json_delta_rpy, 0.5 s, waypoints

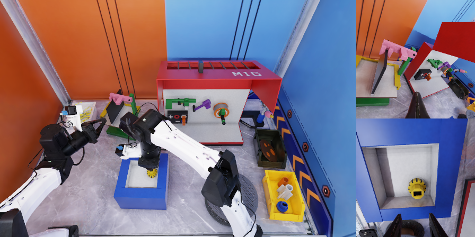R 245 37 184, 4 7 -100, 100 -8 3, 38. L 379 219 267, 82 -57 -9, -46 -74 49, 0. Camera -127 -58 873, 65 -1 -76, -1 -100 0

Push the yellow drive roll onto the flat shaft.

{"right": {"position": {"x": 8.1, "y": 3.5, "z": -12.9}, "rotation": {"roll": -2.0, "pitch": 0.4, "yaw": 1.5}}, "left": {"rotation": {"roll": 0.0, "pitch": -0.1, "yaw": -0.1}}}
